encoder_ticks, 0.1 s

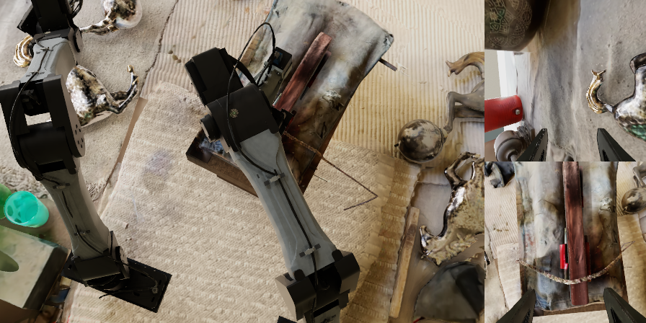R joints 47 116 126 -85 25 55, 340 42 381, 48 -11 -87, -20 -98 1, 70. L joints 32 127 87 -4 -28 51, 435 590 196, 28 74 -61, 2 -65 -76, 49. Camera 24 -43 1229, 25 9 -96, 35 -94 0
2586,3362,3484,1078,2333,2674,70,2417,3498,3037,2007,1729,2629,49

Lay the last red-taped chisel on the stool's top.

2586,3369,3496,1071,2338,2675,70,2417,3498,3037,2007,1729,2629,50
